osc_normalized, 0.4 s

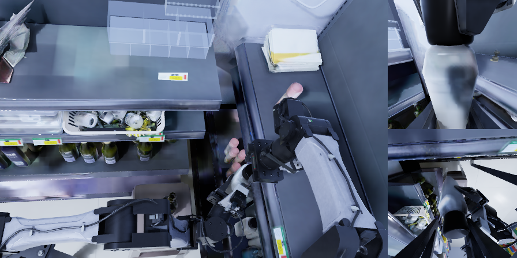R 327 -213 121, -2 14 -99, -95 -31 -2, 54. L 322 -210 21, 96 -28 5, -28 -96 -5, 43. Camera 4 0 828, 48 -4 -88, 25 -95 18

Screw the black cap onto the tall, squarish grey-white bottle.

[0.177, -0.195, 0.133, -0.084, -0.282, -0.035, -0.18, 0.000, -0.004, 0.009, -0.009, -0.005, -0.005, 1.00]
